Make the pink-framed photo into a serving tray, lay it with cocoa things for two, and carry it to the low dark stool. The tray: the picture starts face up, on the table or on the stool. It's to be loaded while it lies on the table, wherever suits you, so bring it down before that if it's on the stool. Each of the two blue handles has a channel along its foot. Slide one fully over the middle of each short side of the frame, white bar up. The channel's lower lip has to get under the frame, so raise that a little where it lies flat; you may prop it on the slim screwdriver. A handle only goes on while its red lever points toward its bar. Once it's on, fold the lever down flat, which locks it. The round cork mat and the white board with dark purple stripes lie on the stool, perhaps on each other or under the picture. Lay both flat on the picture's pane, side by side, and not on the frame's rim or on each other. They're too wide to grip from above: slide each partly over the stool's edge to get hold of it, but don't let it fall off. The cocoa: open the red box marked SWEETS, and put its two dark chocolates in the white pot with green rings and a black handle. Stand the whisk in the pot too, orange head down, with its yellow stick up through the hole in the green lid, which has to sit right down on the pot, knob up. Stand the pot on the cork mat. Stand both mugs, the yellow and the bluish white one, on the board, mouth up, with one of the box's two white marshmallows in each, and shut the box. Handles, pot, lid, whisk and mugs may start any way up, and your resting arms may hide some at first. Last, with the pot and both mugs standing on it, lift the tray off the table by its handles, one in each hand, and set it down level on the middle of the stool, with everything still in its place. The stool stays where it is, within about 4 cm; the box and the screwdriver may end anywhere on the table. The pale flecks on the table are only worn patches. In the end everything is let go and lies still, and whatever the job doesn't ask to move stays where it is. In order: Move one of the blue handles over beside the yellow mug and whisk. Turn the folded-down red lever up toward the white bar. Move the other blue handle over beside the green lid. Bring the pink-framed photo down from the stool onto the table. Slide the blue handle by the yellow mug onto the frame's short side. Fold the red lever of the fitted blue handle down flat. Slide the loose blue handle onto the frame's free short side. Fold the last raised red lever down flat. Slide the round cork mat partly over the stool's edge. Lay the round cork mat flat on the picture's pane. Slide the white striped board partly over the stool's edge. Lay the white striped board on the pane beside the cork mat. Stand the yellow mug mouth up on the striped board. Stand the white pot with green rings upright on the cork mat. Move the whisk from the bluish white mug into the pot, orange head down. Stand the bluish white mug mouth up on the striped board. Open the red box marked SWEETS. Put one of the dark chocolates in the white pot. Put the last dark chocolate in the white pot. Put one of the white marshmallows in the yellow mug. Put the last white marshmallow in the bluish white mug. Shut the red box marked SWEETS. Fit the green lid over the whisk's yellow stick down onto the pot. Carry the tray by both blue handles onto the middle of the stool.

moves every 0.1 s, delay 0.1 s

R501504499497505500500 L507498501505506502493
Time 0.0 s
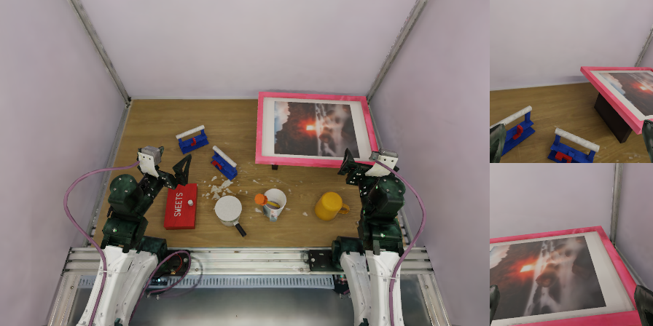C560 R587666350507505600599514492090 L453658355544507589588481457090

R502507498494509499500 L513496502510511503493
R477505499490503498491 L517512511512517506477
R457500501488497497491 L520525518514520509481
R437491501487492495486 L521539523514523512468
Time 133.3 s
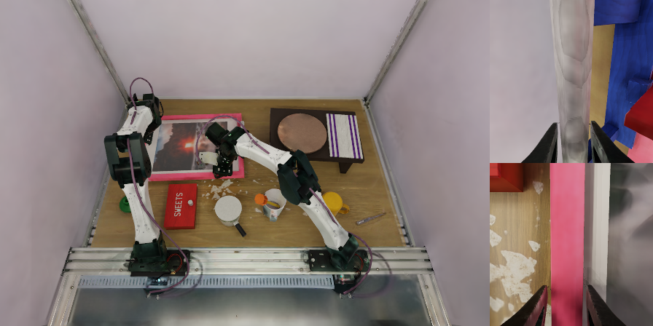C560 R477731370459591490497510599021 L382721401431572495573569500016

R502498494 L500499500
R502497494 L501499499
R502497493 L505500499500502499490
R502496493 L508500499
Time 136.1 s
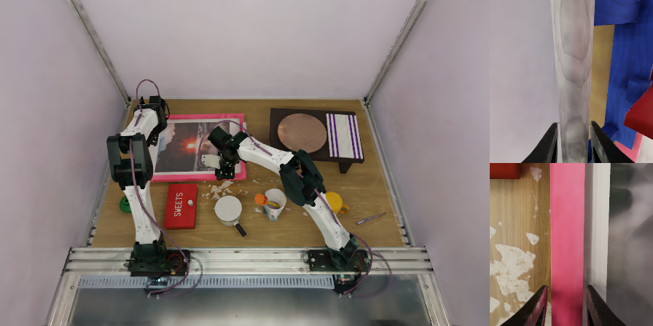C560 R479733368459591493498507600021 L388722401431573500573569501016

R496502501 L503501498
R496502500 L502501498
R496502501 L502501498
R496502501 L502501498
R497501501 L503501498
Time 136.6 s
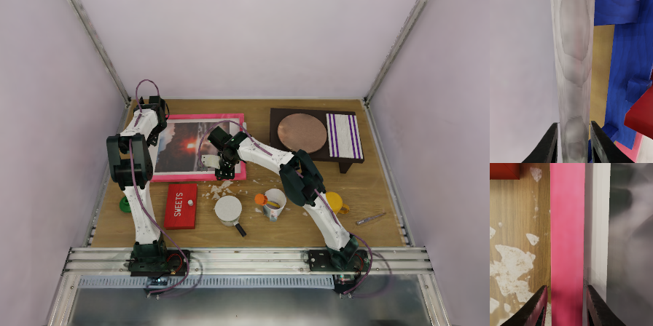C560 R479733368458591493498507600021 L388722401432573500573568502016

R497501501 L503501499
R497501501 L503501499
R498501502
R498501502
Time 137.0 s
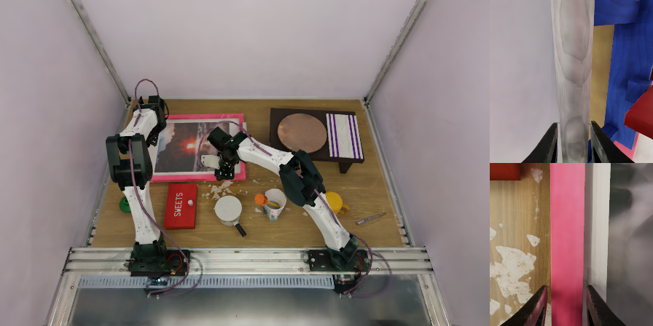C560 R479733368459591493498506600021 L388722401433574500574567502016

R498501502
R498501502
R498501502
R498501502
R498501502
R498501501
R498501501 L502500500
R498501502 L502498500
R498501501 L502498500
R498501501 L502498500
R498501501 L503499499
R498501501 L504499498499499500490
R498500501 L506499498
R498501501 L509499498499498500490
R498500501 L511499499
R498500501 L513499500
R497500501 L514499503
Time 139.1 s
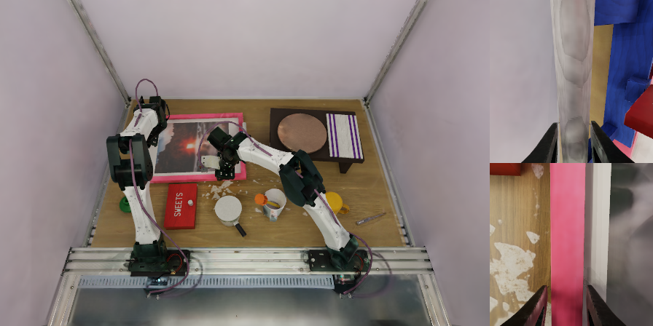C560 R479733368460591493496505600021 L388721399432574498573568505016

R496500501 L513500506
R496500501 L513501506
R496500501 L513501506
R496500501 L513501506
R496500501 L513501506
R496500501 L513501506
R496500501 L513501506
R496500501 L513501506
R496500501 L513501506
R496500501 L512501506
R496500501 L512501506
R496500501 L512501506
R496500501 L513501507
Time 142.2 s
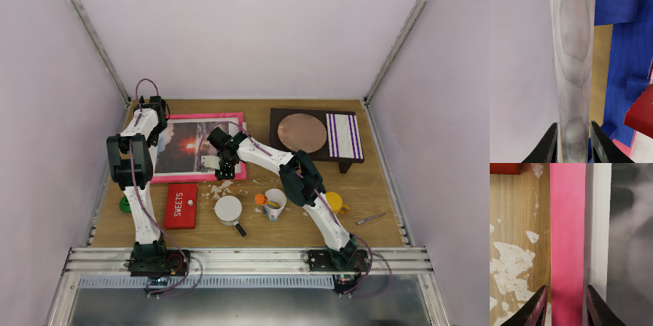C560 R479733368460591494496505600021 L389721399432574498573568504016

R497499501 L513498500500503499490
R496499500 L513499500499503499490
R497499501 L513498500499503499490
R497499501 L513498500499503499490
R496499501 L513498500499503499490
R497499501 L513498500499503499490
R497499501 L513498500499503499490
R496499501 L513498500499503499490
R496499501 L513498500499503499490
R497499501 L513498500499503499490
R497499501 L513498500
R497499501 L513498500499503499490
R496499500 L513498500499503499490
R496499501 L513498500499503499490
R497499501 L513498500499503499490
R497499501 L513498500499503499490
R497499501 L513498500499503499490
R496499501 L513498500499503499490
R497499501 L513498500499503499490
R497499501 L513498500499503499490
R496499500 L513498500
R497499501 L513498500
R497499501 L512498500499503499490
R497499501 L510498501499503499490
R497499500 L507498501499503499490
R497499501 L503498501499503499490
R496499500 L499498501499503499490
R497499500 L496498501499503499490
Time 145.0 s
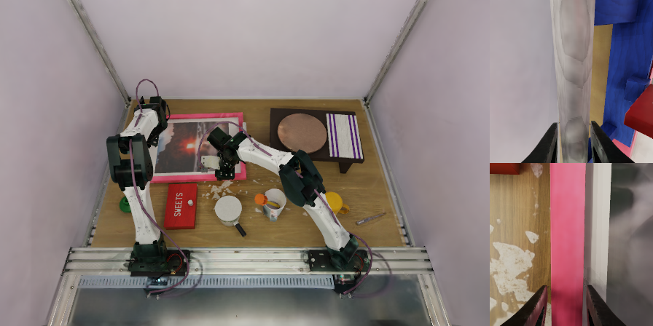C560 R479733368460591494496505600021 L389721400432574499573568504016

R497499500 L492498500499503499490
R497499500 L488498498
R499499498498501501490 L485497498
R500499497497500500490 L482497498
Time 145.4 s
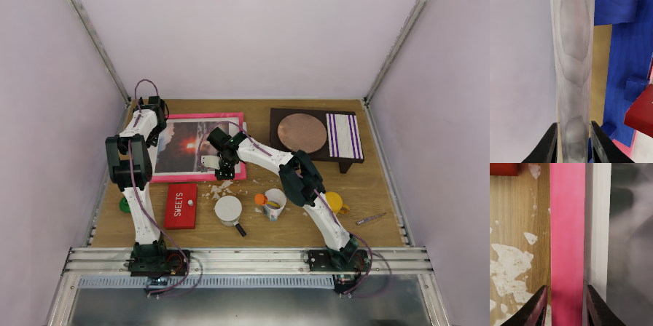C560 R479733369460591494497505600021 L388722400434575501575566504016

R500496497495500500490 L479498497498501502490
R501493497494500500490 L476498497498500504490
R501491498494500500490 L474498496498500504490
R503488499494500500490 L473497496498500504490
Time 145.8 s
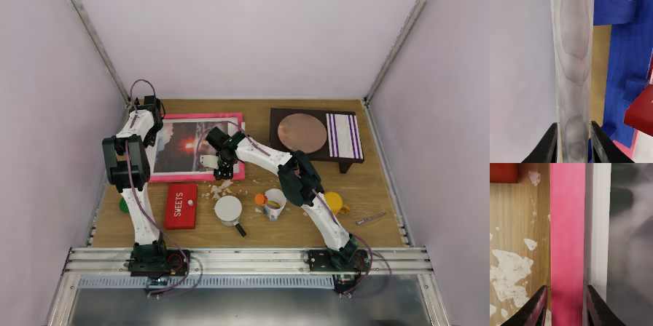C560 R477733369460591493497506600021 L386722401436577502577564502016

R504488499494500500490 L471497495498499505490
R506487500495501501490 L470497495498498505490
R508488499496501500490 L469498492497498505490
R510489499496501500490 L469500489495497506490
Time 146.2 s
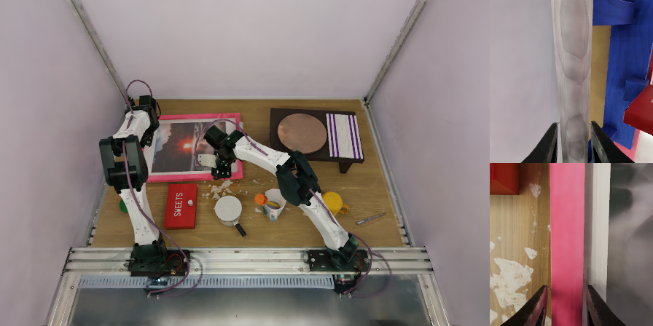C560 R476733369459591492496507600021 L384722401437578503578563501016

R510489499496501500490 L468498490494497506490
R510489499496501500490 L469496492492496507490
R510489499496501500490 L468492496492495507490
R509489498496501500490 L468489499492495508490
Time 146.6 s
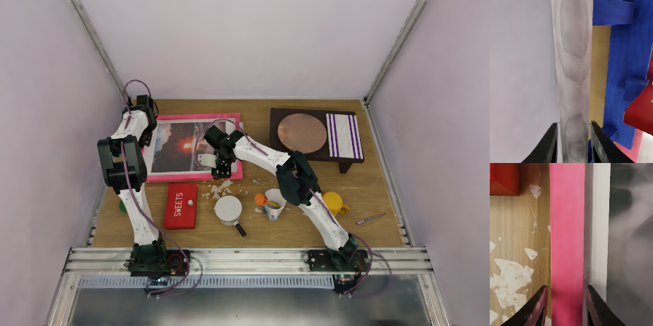C560 R475732369458590491496508600021 L383722400439579503579561499016

R510491497497500499490 L468491502493495509490
R512495496498500497490 L469497501493495510490
R512497496498499496490 L470500499494495510490
R512498496499499496490 L470501499495495510490
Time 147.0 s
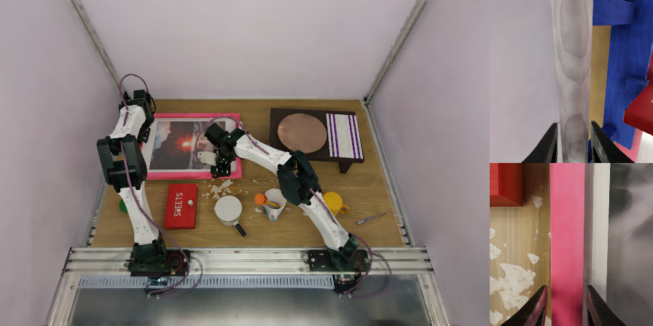C560 R475730369455589490497510599021 L383719402440580501580560498016

R512499496499499495490 L470501498496495511490
R512500496499499495490 L469501498496495511490
R511500496500499495490 L469500499497495511490
R510501497500499495490 L468500500497495512490
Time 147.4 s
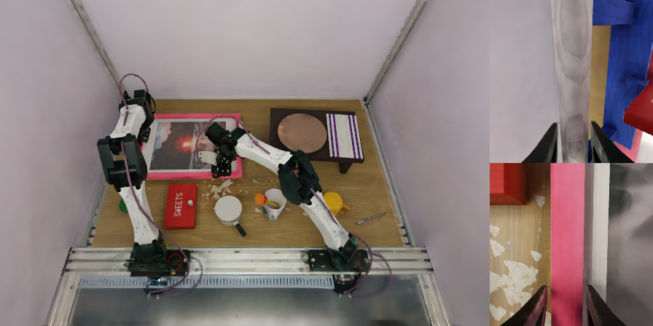C560 R475730369455589488497511599021 L383719401442581499581558497016

R509502498500500496490 L469498499497495512490
R507502499501500496490 L469495498498496513490
R506502499501499497490 L471490498500496513490
R504503500501500497490 L478490498501497512490
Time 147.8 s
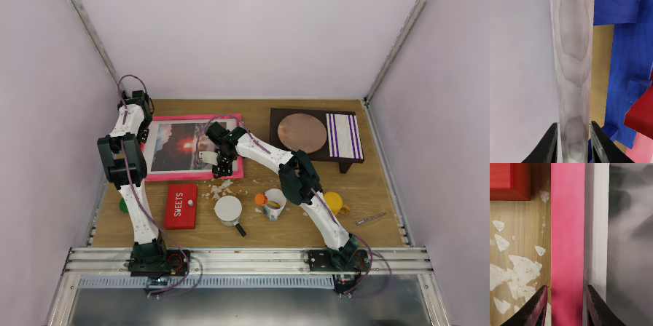C560 R476729368456589487496512599021 L380721401442581496581558496016

R503503500 L484490500501497512490
R502502501501502498490 L490491502502498510490
R501502502501503499490 L496492502502498508490
R499501502500503500490 L501493502502499504490
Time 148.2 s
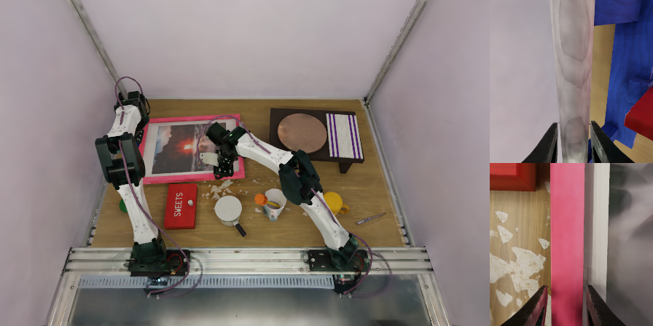C560 R478730368459590487494512599021 L374720401435576494576565497016

R497500502500503501490 L507499499
R496499502500503501490 L509502497499501497490
R496499502500503501490 L508503497498501496490
R497499502500503501490 L508503496498501496490
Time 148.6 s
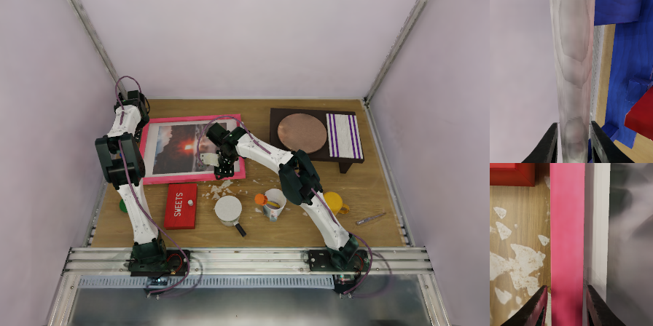C560 R478730368459590487494512599021 L372718401431572495572569501016

R497499503 L508503497498501496490
R497499502 L507503498498502496490
R497499502 L506502499499502497490
R497499502 L505501500
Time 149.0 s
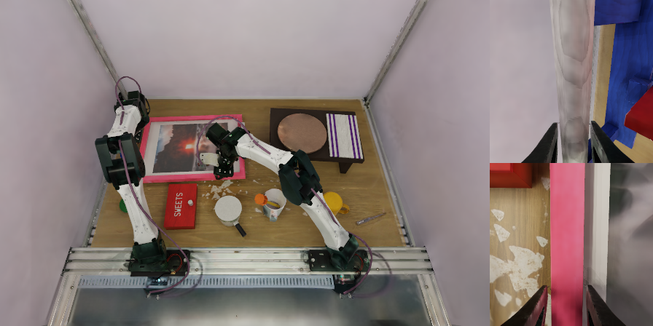C560 R478730368460591488496512599021 L373719400432573493574568500016

R497499501 L503500500
R497499501 L502499499
R498499501
R498499501 L500498499
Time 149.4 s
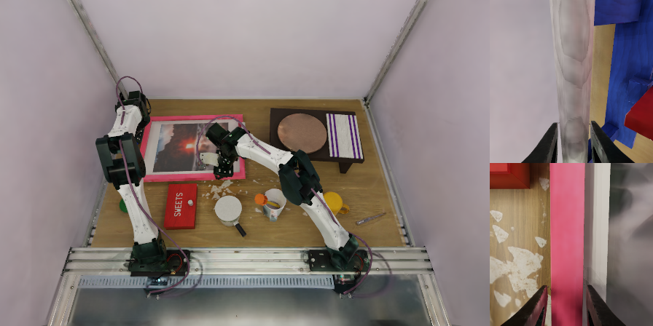C560 R478730368459591488497512599021 L374719401434575494575566499016

R498499501 L499497499
R498499501 L499496500
R498499501 L499496500
R498499501 L499497501
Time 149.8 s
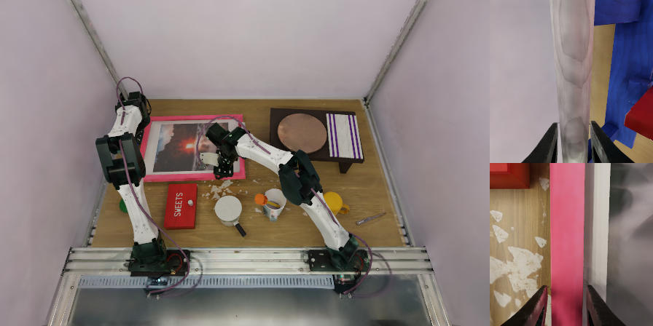C560 R478730368459591488497512599021 L374720400434575494575566498016

R498499501 L499498501
R498499501
R498499501
R498499501
R498499501 L500500503502499500490
R498500501 L500500504503498501490
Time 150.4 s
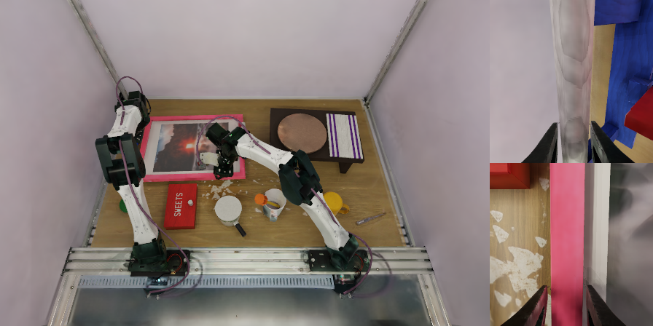C560 R478730368459591488497512599021 L374719400434575494575566498016

R498500501 L503502505503499501490
R498500502 L506503505503499502490
R498500502 L509505505502499503490
R498500501 L511507504502499503490
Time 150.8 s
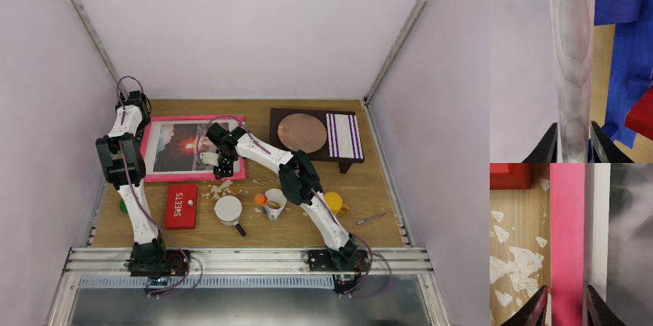C560 R478730368459591488498512599021 L376719401434575496575566498016

R498501502 L510508502501499503490
R498501502 L509509501501498504490
R498501502 L508507500500498503490
R498501502 L508504500501497503490
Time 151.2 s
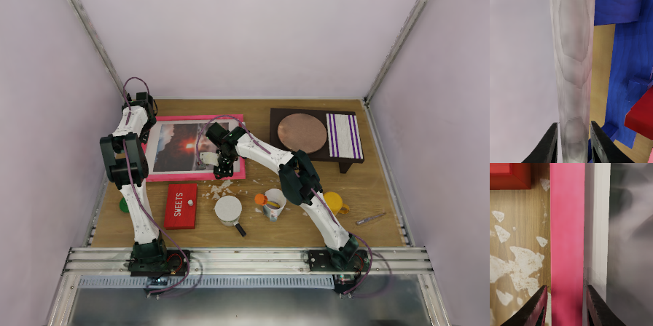C560 R478729368460591488498512599021 L379721402433574497574567498016

R498501502 L510504501500498502490
R498501502 L512505501
R500501500500499500490 L512506501
R500501498499499500490 L512507501
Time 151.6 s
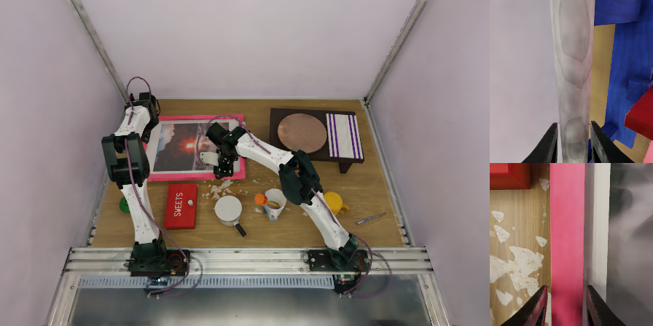C560 R478729368459591488498512599021 L380719402431572497572569500016

R499498499 L510508501
R498495500498498501490 L509508501
R498495500 L509509500
R497495500 L509509500
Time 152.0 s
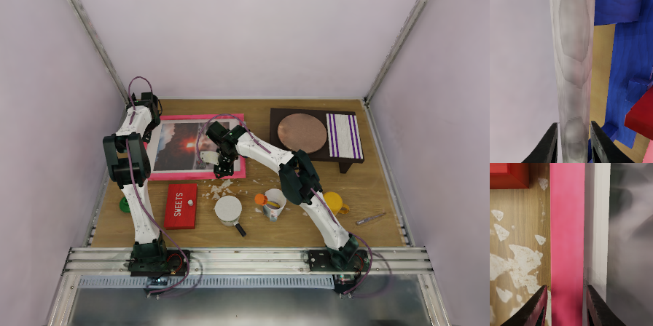C560 R479729368460591488498513599021 L381719403430571497571570501016

R497497499 L509509500
R496498498 L508509500498500498490
R494499499500499503490 L507510500498500498490
R493500501501499503490 L506510500498501498490
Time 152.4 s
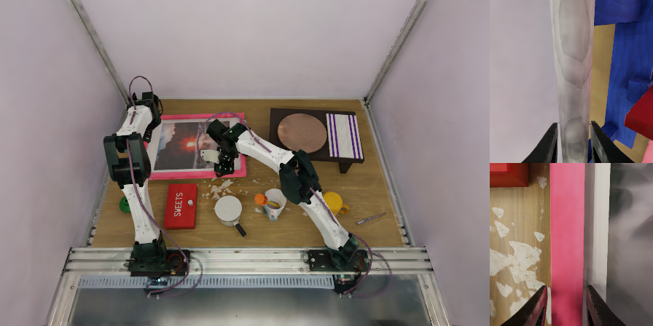C560 R479728369461591487498513599021 L381719403429571497571571502016

R493502501502500503490 L505510500498501497490
R492505500503500503490 L504509500498501497490
R493508499502500503490 L503508499498501497490
R493510497502500503490 L503507499498500497490
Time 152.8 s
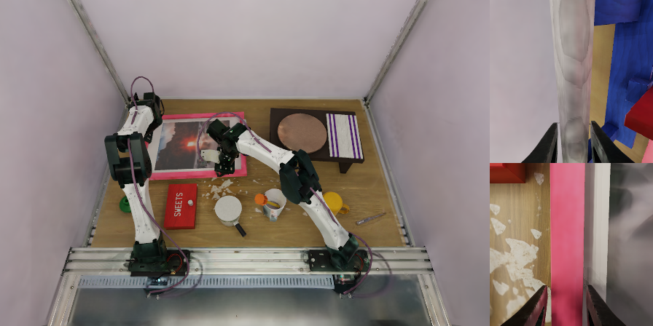C560 R480728370461591488497512599021 L382719403429570497570571501016

R493507495502500503490 L503505499499501497490
R493504494501500503490 L503504499
R493500494501501504490 L505503498499501497490
R493498493500501504490 L506502498499501497490
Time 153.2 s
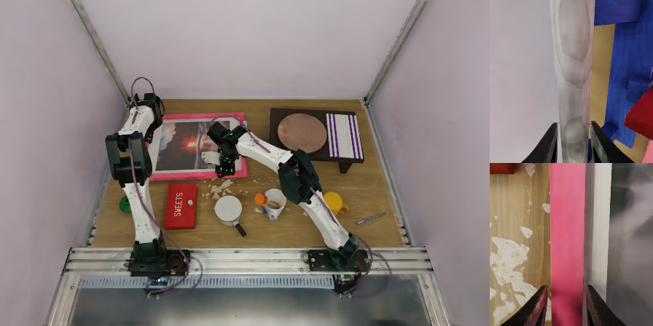C560 R480731370462592490497510599021 L382720403429571497571571502016

R493498493500501504490 L509502498499501497490
R492497493499501504490 L512502498499501497490
R492497492499500504490 L515502498499502497490
R491496493499501504490 L519501498499502496490
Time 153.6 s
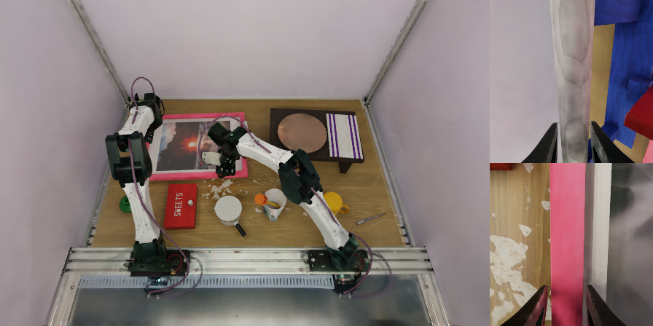C560 R481732370462592491497509600021 L383721403430571497571570502016

R491496493499500504490 L521501498500502496490
R490495494499500504490 L523501498500503496490
R490495494498500504490 L522501498499503496490
R489495494498500504490 L522501498499503496490
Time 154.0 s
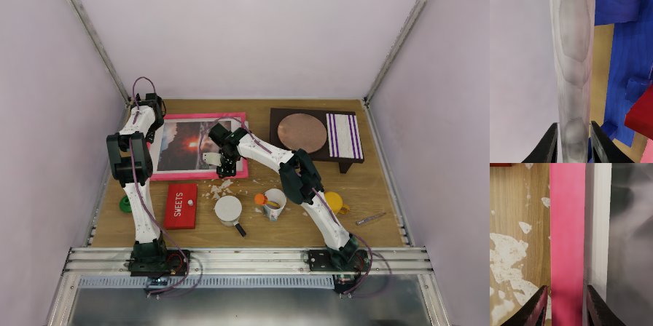C560 R481732370462592491498509600021 L384721403430571497571570502016

R489495494498500504490 L521501497499503495490
R489495494498499504490 L521501497499503495490
R488495496499499504490 L520501498500503495490
R487495497500500505490 L520501499500503495490
R488497497501500505490 L520502498501503495490
R488499496502500505490 L520502498502503495490
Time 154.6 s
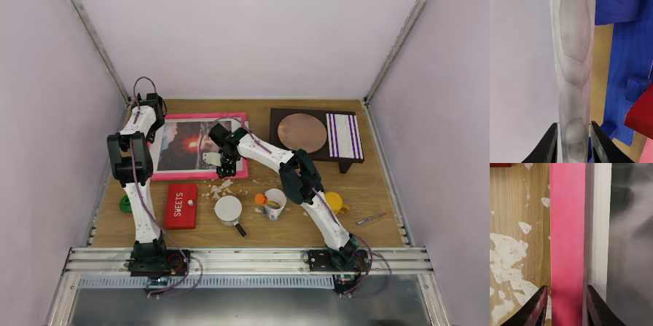C560 R481732370462592491498509600021 L384721404429571497571571502016

R488500496502499504490 L520502496502503495490
R488501495502499504490 L519502495502503495490
R488501495501499504490 L518502495502503495490
R489501494501499504490 L518503495501503494490
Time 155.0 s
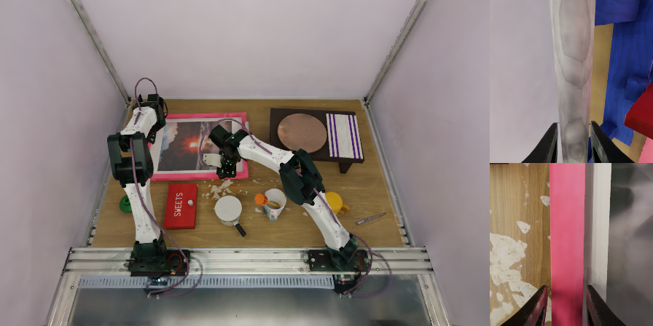C560 R481733370462592493499507600021 L384721403429570498570571503016

R489500495501499503490 L518503496501503494490
R489500495501498503490 L518503496500503494490
R489500496501498503490 L518503496500502494490
R489500496501498503490 L518503496500502494490
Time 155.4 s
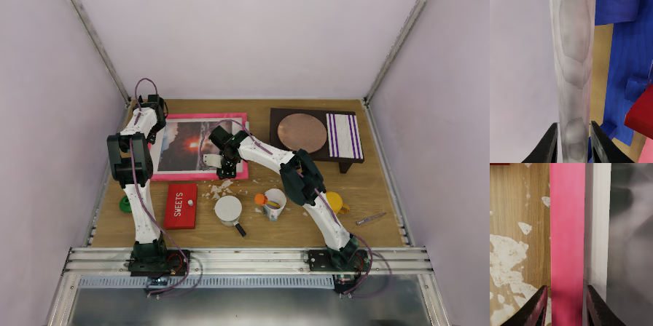C560 R481733369461592494499506600021 L385721403429570499570571504016

R489500496501498503490 L517503496500502494490
R489500497501498503490 L517503496500502494490
R489500497501498503490 L517503496500502494490
R490500497501498503490 L517503496500502494490
R490500497501498503490 L517503496500503494490
R490500497501498503490 L517503496500502494490
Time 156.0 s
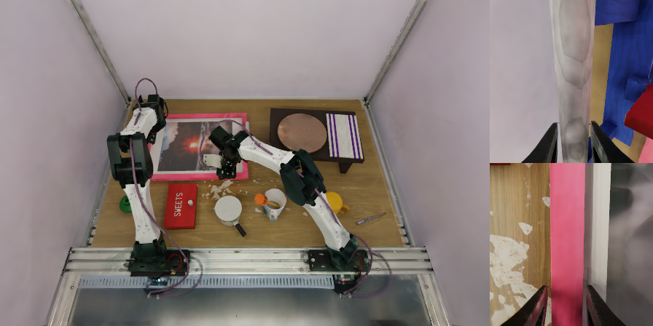C560 R481733369461592494499506600021 L385721403429570499570571504016

R490500497501498503490 L517503496500502494490
R490500498501498503490 L517503496500502494490
R490500497501498503490 L517503496500502494490
R490500498501498503490 L517503496500502494490
R490500498501498503490 L517503496500502494490
R490500498501498503490 L516503497500503494490
R490500498501498503490 L515503497500503494490
R490500498501498503490 L513502498500503494490
R490500498501498503490 L510501499500503494490
R490500498501498503490 L507500500500503494490
R490500498501498503490 L505499501500503494490
R490500498501498503490 L504498501500502494490
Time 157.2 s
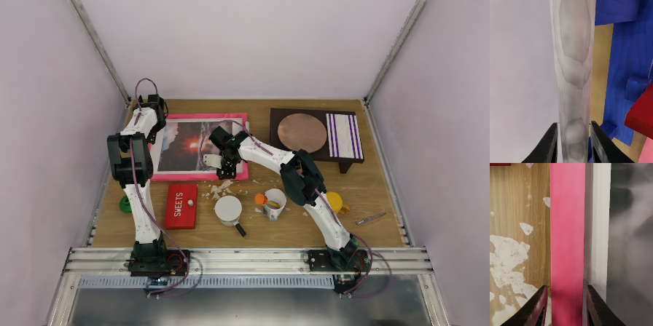C560 R481733369461592494499506600021 L385721403429570499570571503016

R490500498501498503490 L503498501501502494490
R490500498501498503490 L503498501501501494490
R490500498501498503490 L504498501501501495490
R490500498501498503490 L505498500501501495490
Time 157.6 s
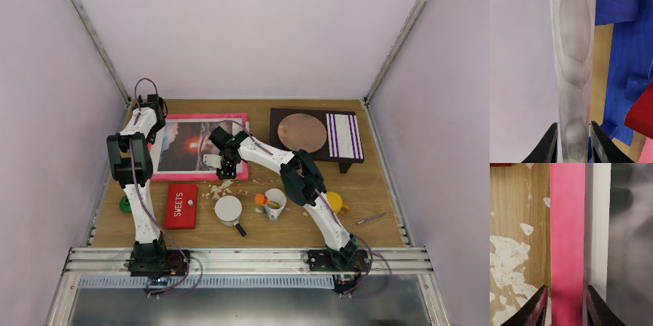C560 R481733369461592494500506600021 L385721403429571499571571502016

R490500498501497503490 L506498500501501495490
R490500498501497503490 L508498500501501495490
R490500498501497503490 L510498500501500495490
R490500498501497503490 L512497500501500495490
R490500498501497503490 L514497501501500495490
R490500498501497503490 L515497501501501495490
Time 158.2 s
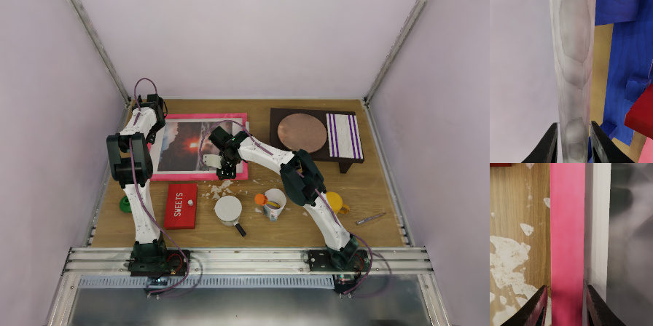C560 R481733369461592494500506600021 L385721403429571499571571503016

R490500498501497503490 L515498501501501495490
R490500498501497503490 L515498501501501495490
R490500498501497503490 L515498501501501495490
R490500498501497503490 L515498501501502495490
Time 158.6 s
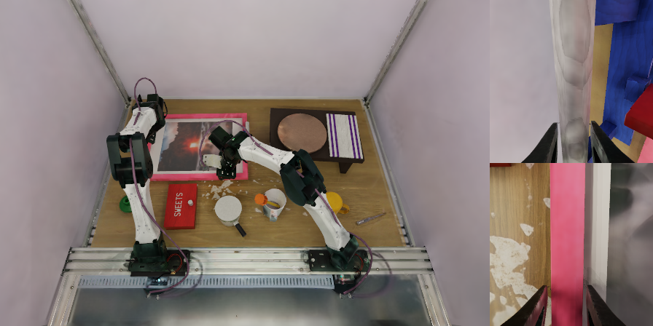C560 R481733369461592494500506600021 L385721403429571499571571504016

R490500498501497503490 L515498502500502495490
R490500498501497503490 L515498502500502495490
R490500498501497503490 L515498502500502495490
R490500498501497503490 L515498501500502495490
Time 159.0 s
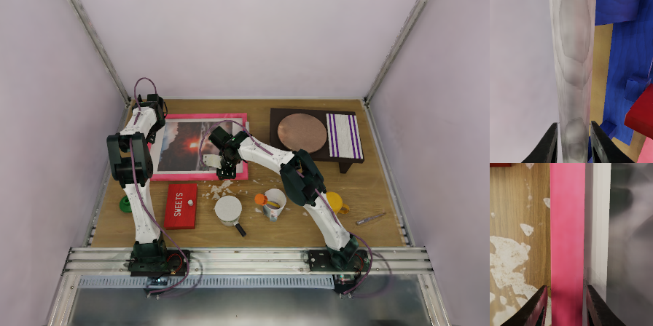C560 R481733369461592494500506600021 L385721403429571498571571504016

R490500498501497503490 L515498501501502495490
R490500498501497503490 L515498501501502495490
R490500498501497503490 L515498501501502495490
R490500498501497503490 L515498501501502495490
R490500498501497503490 L515498501501502495490
R490500498501497503490 L515498501501502495490
R490500498501497503490 L515498501501502495490
R490500498501497503490 L515498501501502495490
R490500498501497502490 L515498501501502495490
R490500498501497503490 L515498501501502495490
R490500498501497503490 L515498501501502495490
R490500498501497503490 L515498501501502495490
R490500498501497503490 L514498502501502495490
R490500498501497503490 L513498502501502495490
R490500498501497503490 L511498502501502495490
R490500498501497503490 L509498502501502495490
R490500498501497502490 L506498502501502495490
R490500498501497503490 L504498502501502495490
R490500498501497503490 L504498502501502495490
R490500498501497503490 L503498502501502495490
R490500498501497503490 L503498502501502495490
R490500498501497502490 L503498501501501495490
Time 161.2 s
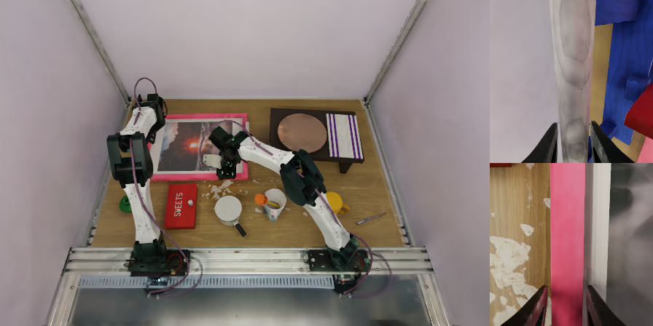C560 R481733369461592494500506600021 L385721403430571499571570503016

R491500498501497502490 L504498501501501495490
R490500498501497503490 L505498500501500496490
R491500499501497503490 L507498500501500496490
R490500499501497503490 L510498500501499497490
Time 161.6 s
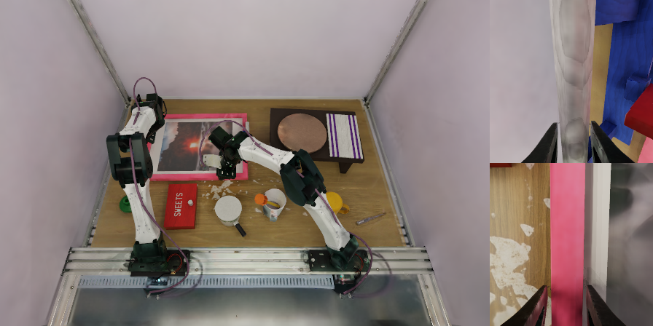C560 R481733369461592494500506600021 L384721404430572499572570502016

R490500498501497503490 L512497500501499497490
R490500498501497503490 L514497501501499497490
R491500498501497502490 L514498501501500497490
R491500498501497502490 L515498501500500497490
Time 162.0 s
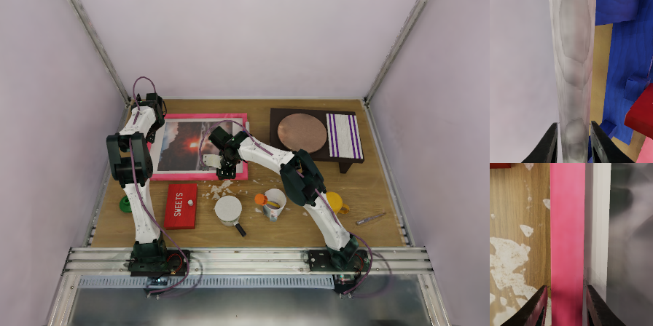C560 R481733369461592494500506600021 L384721404431572498572569504016

R491500498501497502490 L515499501500501497490
R491500498501497502490 L515499501500501497490
R491500498501496502490 L515499501500502497490
R491500498501496502490 L515499501500502497490
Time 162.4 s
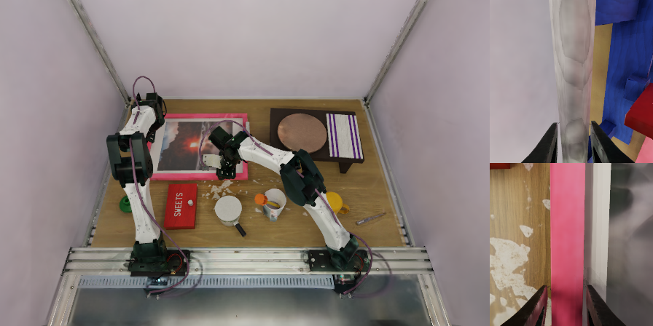C560 R481733369461592494501506600021 L384721404431572498572569505016

R491500498501496502490 L515499501500502497490
R491500498501496502490 L515499501500502497490
R491500498501496502490 L515499501500502497490
R491500498501496502490 L515499501500502497490
R491500498501496502490 L515499501500502497490
R491500498501496502490 L515499501500502497490
R491500498501496502490 L515499501500502497490
R491500498501496502490 L515499501500502497490
R491500498501496502490 L515499501500502497490
R491500498501496502490 L515499501499502497490
R491500498501496502490 L515499501500502497490
R491500498501496502490 L515499501499502497490
R491500498501496502490 L515499501499502497490
R491500498501496502490 L515499501499502497490
R491500498501496502490 L515499500500502497490
R492500499501497502490 L512498501
R494500499 L510498501500502498490
R496500500500498501490 L506498501
R498500501500499501490 L502497501500501499490
R499500502 L497498502498502498490
R499499502500500501490 L493498502498502498490
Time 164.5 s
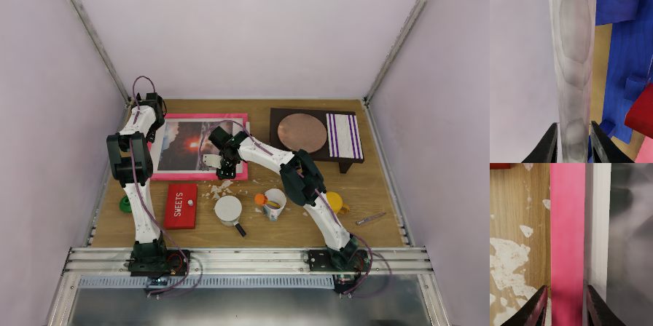C560 R481733369461592494501507600021 L384721404431572498572569506016

R499500502 L489498504497503497490
R499499502 L485497506497503498490
R499500502 L485497505497502500490
L485498504
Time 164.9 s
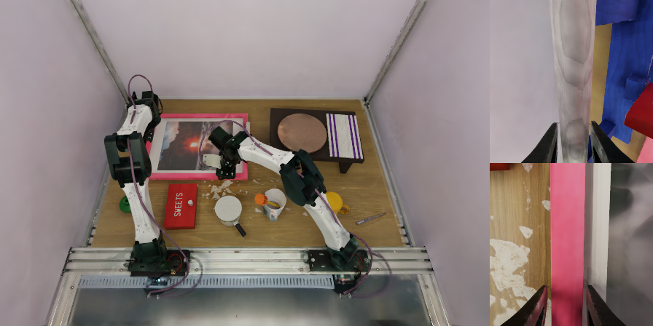C560 R480733369460592495502507600021 L384722405436577499577564503016

L486499501498500504490
L487500500499499505490
L487499500499499505490
L487499500500499505490
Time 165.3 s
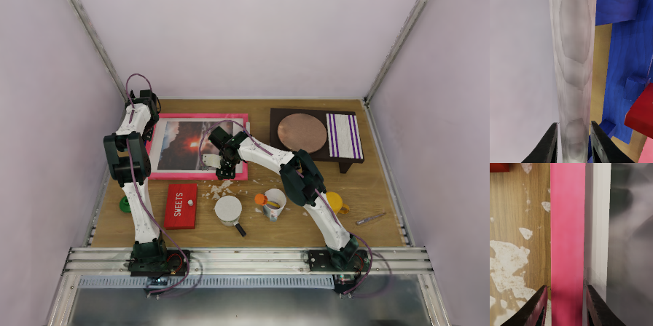C560 R480733369460592495502507600021 L383722405437578499578563500016

L487499500500498505490
L487499500500498505490
L487499500500498505490
L487499500500498505490
L487499500500498505490
L489499501500498505490
L491500501500499504490
